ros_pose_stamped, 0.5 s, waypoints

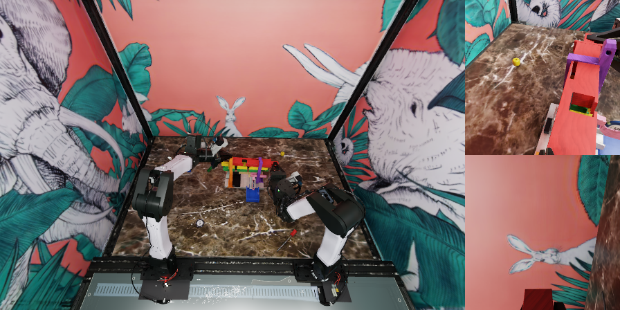R 409 -151 158, 100 -2 1, 1 0 -100, 16. L 441 65 182, 24 -93 -29, -97 -25 1, 0. Camera -129 56 874, 64 -1 -77, 1 -100 1
right_pose: {position: {x: 0.4092, y: -0.1509, z: 0.1577}, orientation: {x: -0.491, y: 0.504, z: -0.507, w: 0.497}}
right_gripper: {position: 0.0162}
left_pose: {position: {x: 0.4410, y: 0.0654, z: 0.1824}, orientation: {x: 0.637, y: -0.488, z: 0.470, w: 0.369}}
left_gripper: {position: 0.0000}

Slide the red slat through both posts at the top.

right_pose: {position: {x: 0.4104, y: -0.1309, z: 0.1580}, orientation: {x: -0.501, y: 0.498, z: -0.499, w: 0.502}}
right_gripper: {position: 0.0136}
left_pose: {position: {x: 0.4367, y: 0.0692, z: 0.1529}, orientation: {x: 0.676, y: -0.475, z: 0.432, w: 0.362}}
